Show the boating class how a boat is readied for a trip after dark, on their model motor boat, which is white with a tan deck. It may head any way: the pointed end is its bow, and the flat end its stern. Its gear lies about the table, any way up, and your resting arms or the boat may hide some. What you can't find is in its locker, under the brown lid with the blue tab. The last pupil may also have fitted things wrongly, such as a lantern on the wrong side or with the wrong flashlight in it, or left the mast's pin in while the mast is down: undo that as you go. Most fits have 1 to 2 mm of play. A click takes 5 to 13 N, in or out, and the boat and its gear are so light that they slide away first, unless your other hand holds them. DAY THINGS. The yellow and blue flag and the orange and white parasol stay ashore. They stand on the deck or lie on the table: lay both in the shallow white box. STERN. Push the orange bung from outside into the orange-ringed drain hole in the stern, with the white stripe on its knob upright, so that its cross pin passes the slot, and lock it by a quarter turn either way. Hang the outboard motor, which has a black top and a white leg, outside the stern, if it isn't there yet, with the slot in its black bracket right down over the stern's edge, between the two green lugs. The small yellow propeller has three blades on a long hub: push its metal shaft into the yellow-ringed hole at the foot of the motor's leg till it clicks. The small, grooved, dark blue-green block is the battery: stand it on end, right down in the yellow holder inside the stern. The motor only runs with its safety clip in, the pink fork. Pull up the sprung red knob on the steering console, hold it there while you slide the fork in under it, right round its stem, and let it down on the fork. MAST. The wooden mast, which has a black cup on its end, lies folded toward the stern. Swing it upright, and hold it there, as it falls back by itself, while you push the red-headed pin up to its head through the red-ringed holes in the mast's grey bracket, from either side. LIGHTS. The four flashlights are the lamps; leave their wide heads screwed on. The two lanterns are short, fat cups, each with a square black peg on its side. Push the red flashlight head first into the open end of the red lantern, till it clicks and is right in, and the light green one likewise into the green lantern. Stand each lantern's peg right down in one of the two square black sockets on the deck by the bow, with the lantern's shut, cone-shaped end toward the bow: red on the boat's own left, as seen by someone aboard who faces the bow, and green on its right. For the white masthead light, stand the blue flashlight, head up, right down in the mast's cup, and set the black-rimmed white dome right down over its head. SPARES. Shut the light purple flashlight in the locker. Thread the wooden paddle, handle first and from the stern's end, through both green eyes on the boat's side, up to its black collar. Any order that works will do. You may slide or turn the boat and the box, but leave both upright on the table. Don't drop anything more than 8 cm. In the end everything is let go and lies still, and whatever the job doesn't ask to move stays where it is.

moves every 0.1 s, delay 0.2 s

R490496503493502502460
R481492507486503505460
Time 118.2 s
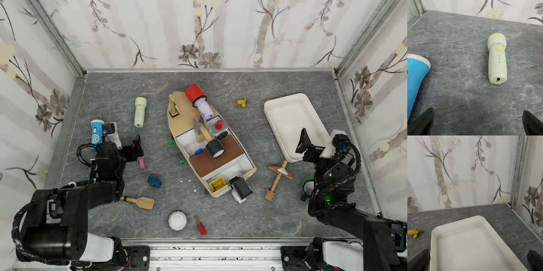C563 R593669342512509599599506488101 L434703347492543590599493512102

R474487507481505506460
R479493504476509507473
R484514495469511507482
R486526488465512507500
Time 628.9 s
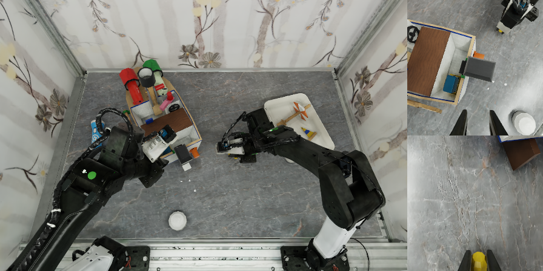C563 R523707330450586513490479597017 L475665308543578546566508425026

R488488506510498507490
R488485508510498506490
R489486510509499506490
R491489510508499505490
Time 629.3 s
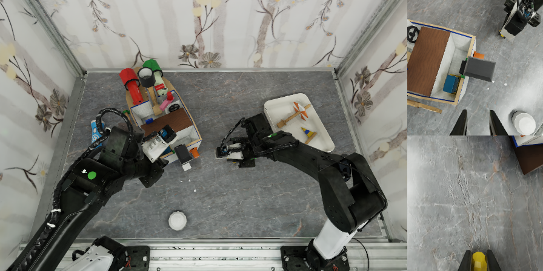C563 R521708328449585514489478597017 L475665308543578546566508425026

R493492511508499505490
R493495510507499505490
R494498510507499504490
R495501509506500504490
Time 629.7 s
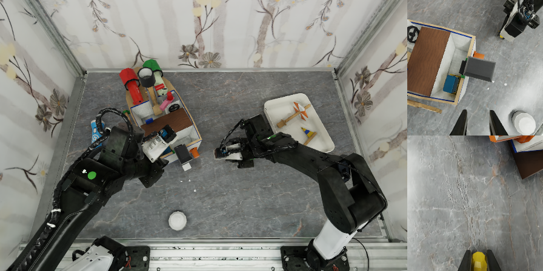C563 R520708328448584515489475596017 L475665308543578546566508425026

R496501508505500503490
R497501507505500502490
R498501507504500501490
R498501506503500501490
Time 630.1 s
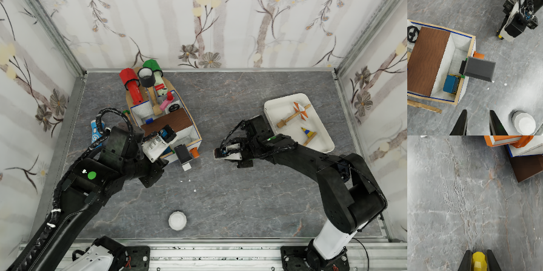C563 R519708329446582517489473596017 L475665308543578546566508425026

R498501506503500501490
R498501506503500501490
R498501506503500501490
R499501505
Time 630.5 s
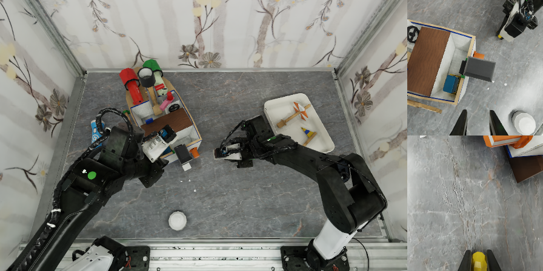C563 R519708329445582518489472595017 L475665308543578546566508425026

R500501503
hold
hold
R501500500500500499516
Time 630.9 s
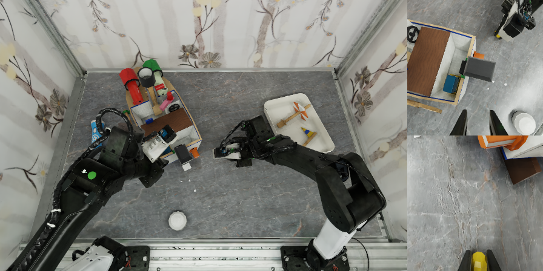C563 R519708330444581519490470595017 L475665308543578546566508425026

R501501500500500499516
R501500500500500499514
R500495501
R499492502
